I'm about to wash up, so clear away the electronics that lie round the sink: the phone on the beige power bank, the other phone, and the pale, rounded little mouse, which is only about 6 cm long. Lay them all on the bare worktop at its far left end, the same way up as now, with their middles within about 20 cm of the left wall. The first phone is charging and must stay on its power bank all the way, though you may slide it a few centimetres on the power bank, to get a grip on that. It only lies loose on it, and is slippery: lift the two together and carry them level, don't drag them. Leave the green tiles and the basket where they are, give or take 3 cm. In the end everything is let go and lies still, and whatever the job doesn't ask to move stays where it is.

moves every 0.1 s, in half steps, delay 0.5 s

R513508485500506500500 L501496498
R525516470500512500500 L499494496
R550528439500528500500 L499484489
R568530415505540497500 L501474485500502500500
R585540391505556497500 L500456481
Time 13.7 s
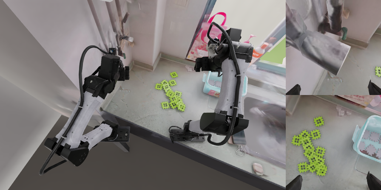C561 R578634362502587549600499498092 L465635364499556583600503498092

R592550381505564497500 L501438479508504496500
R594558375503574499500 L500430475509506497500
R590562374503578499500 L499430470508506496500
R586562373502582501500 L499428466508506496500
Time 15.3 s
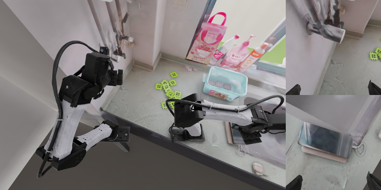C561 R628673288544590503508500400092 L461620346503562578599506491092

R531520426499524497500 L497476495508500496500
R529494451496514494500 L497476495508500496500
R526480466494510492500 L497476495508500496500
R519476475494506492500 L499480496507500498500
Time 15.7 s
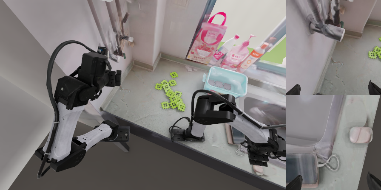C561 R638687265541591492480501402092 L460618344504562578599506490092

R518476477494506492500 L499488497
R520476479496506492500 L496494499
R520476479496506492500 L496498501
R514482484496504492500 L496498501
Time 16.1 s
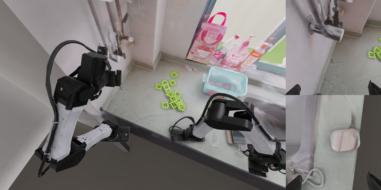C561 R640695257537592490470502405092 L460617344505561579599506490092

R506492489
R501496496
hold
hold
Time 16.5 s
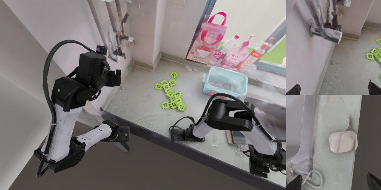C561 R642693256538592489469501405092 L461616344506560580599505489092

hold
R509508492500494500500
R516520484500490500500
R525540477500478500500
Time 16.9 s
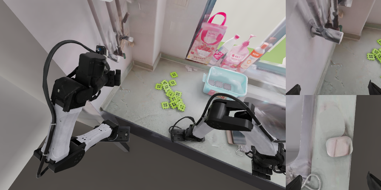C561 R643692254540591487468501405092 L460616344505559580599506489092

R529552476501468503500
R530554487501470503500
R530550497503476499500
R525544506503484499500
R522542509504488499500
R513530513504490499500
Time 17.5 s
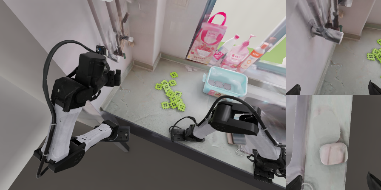C561 R646696249540591487469500405092 L460616344505559580599506489092

R508516515504490499500
R505506516503490499500
R505506516503490499500
R505506516503490499500
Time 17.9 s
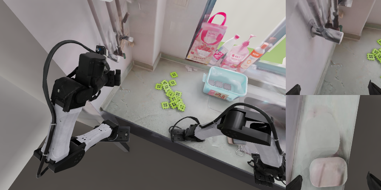C561 R650704246541591489476499403092 L460616344505559580599506489092

R503506516504490499500
R501508515504492501500
R501506511
R499506508
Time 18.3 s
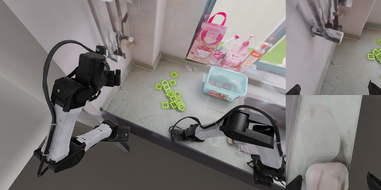C561 R651706246541591490476499403092 L460616344505559580599505489092

R498502506
R499502504
R499502504
R499502504
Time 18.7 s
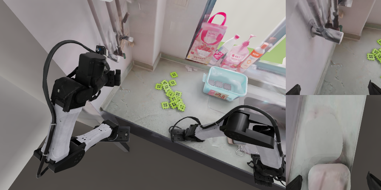C561 R651706246541591491479500402092 L460616344505559580599505489092

R499502504
hold
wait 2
R498500499500502500460
R498500499500502500460
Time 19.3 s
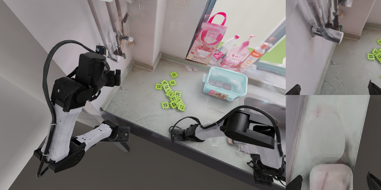C561 R651706247541591492480501402092 L460616344505559580599505489092

R498500499500502500460
R498500499500502500460
R498500499500500500460
R498500499500500500460
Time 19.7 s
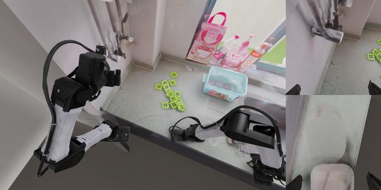C561 R651706247541591493480501402081 L460616344505559580599505489092

hold
R503486499
R505472497
R495444509
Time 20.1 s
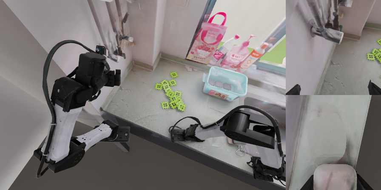C561 R651706247541591493480501402055 L460616344505559580599505489092

R487420519497502495490
R491400520493502489490
R494394517490502486490
R500426506491502489490
R508452494492504491490
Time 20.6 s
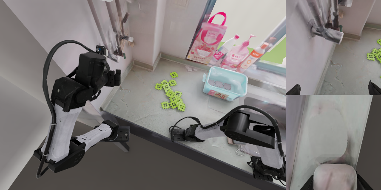C561 R650706248538592495480502402055 L460616344505559580599505489092

R512468489494504492490
R512470489494504492490
R512470489494502492490
R512470489494502492490
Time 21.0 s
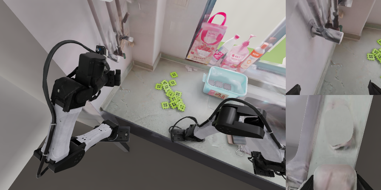C561 R646696254538592496482503402055 L460616344505559580599505489092

R512472489494502492490
R507478492496502494490
R504488495
R501496498
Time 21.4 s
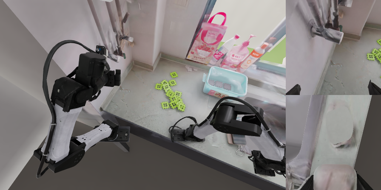C561 R645695254538592495481503402055 L460616344505559580599505489092

hold
hold
R494496519500496500490
R490494537500492500490
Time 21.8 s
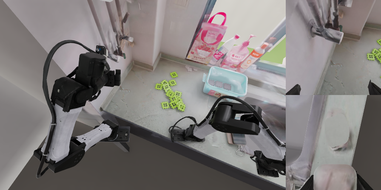C561 R647691253541591493480501402055 L460616344505559580599505489092

R478486579500480500490
R462492614501472503490
R447496647504462508490
R443496658504454508490
R440496661502450507490
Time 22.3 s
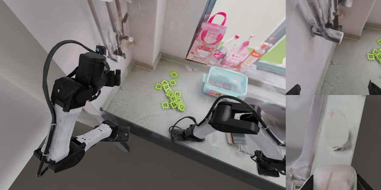C561 R647690253542590492481500402055 L460616344505559580599505489092

R436498660502446507490
R427500657501444509490
R418502652499442508490
R405506641499440508490
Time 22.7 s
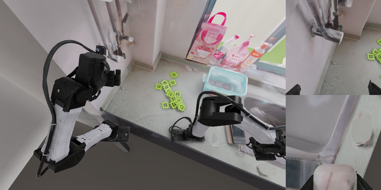C561 R643683272545589499499500400055 L460616344505559580599505489092

R395508634499438508490
R381514619497436509490
R372516612495434509490
R361522595495430509490
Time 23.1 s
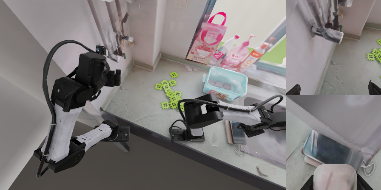C561 R634677301543589515533500406055 L460616344505559580599505489092

R354524584493428508490
R346530569491426508490
R343532562492424506490
R344536558490426505490
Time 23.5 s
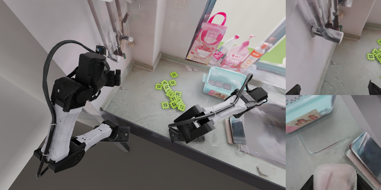C561 R617673325534589531568500427055 L460616344505559580599505489092

R346540559488428504490
R354544565489436503490
R358544571489442501490
R362542579490452499490
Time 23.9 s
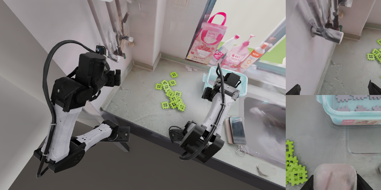C561 R591672342516588544594500466055 L460616344505559580599505489092

R364534588494460498490
R367534595496468499490
R371538596494474498490
R374544600495478496490
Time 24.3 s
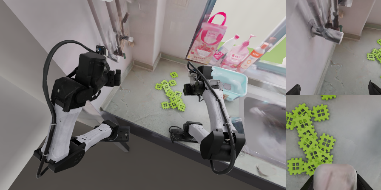C561 R564675353495589545599501511055 L460616344505559580599505489092

R375546604497482497490
R375548604497486497490
R376550607497488497490
R387552600499492497490
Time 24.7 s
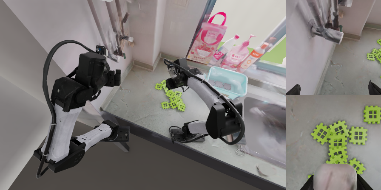C561 R540679368483590540593501537055 L460616344505559580599505489092

R399554589499492497490
R431562561
R455570540
R479580518495500496490
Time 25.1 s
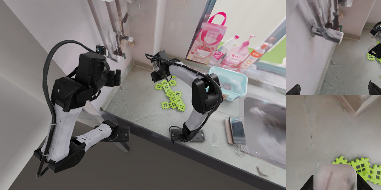C561 R518684386479590537588501548055 L460616344505559580599505489092

R489582513
R497582503495500496490
R503588492491500495490
R508592484488500492490
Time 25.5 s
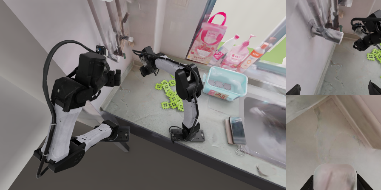C561 R502690400477590537585501552055 L460616344505559580599505489092

R511594478486500491490
R511580478488500492490
R511566480490500492490
R511558480490500492490
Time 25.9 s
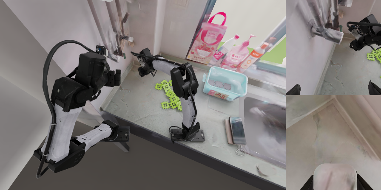C561 R498695404475588540585501552055 L460616344505559580599505489092

R511558480490500492490
R511558480490500492490
R511558480490500492490
R508548482489500494523
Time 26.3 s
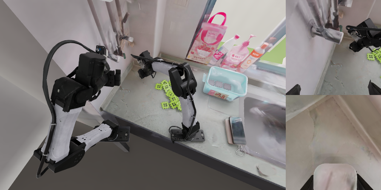C561 R498700404475589539585501552055 L460616344505559580599505489092

R504528489495500496523
R501510496498500499519
R501506496
R503506497
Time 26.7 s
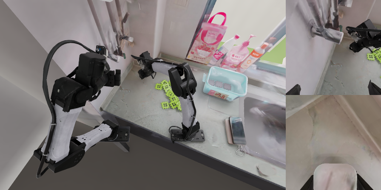C561 R499702404476589539585501552055 L460616344505559580599505489092

R503506497
R503506497
R501506496
R501506496
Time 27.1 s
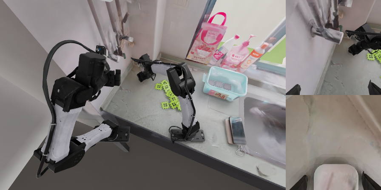C561 R499706402478590536585500552076 L460616344505559580599505489092

R503506497
R503504499
R501504498
R501504498
R501504498
R503504499
R503504499
R503504499
R503504499
R503504499
R499486502498500499515
R498468506498500499515
R502432501502500501507
R504398499506500502500
R527384484513500506500
R545368473522500511500
R578368448525500514500
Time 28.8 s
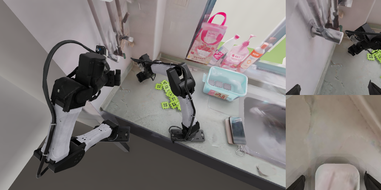C561 R499706401478591535585500552087 L460616344505559580599505489092

R600382432525500514500
R614402418523498514500
R614412411523496512500
R616416412523498512500
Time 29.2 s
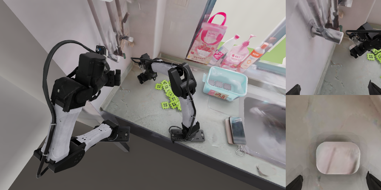C561 R504703394483595527585500552090 L460616344505559580599505489092

R615420414524500510500
R621428414524504510500
R621436414525506508500
R624444417525514506500
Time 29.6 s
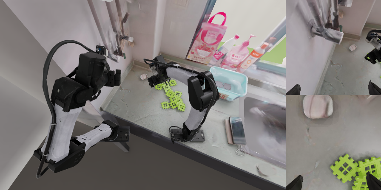C561 R523692379482593532588501548090 L460616344505559580599505489092

R625448421528518505500
R628454426528528503500
R629458429529534501500
R631462434528540497500
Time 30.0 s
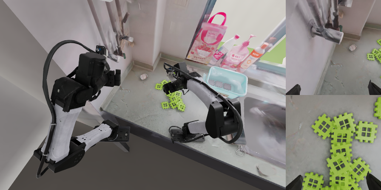C561 R546685361482591538592502540090 L460616344505559580599505489092

R635466437528544492500
R635470437527544488500
R634474433527544484500
R632478426523540480500
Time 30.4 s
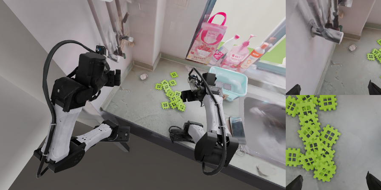C561 R571680345489588546599504515090 L460616344505559580599505489092

R636480421521540480500
R632482413518534477500
R634478407517532474500
R635472399514528471500
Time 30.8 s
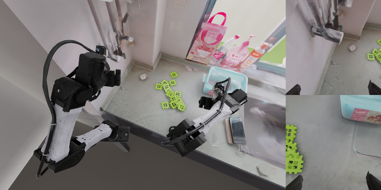C561 R596679331510584554597505475090 L460616344505559580599505489092

R640468390511524468500
R636470383509520467500
R631474377506518468500
R627474371504514468500
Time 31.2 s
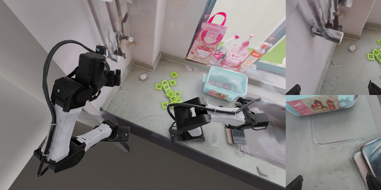C561 R618684315526581553583509445090 L460616344505559580599505489092

R627474365502512467500
R627476363502508467500
R628476361500506468500
R627476359498502468500
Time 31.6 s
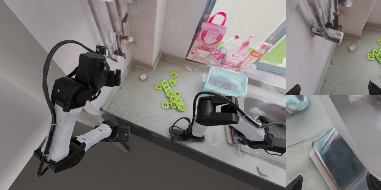C561 R637688295540577551570510429090 L460616344505559580599505489092

R626474356497502470500
R624476356497500470500
R622478355497498472500
R614476365496498473500
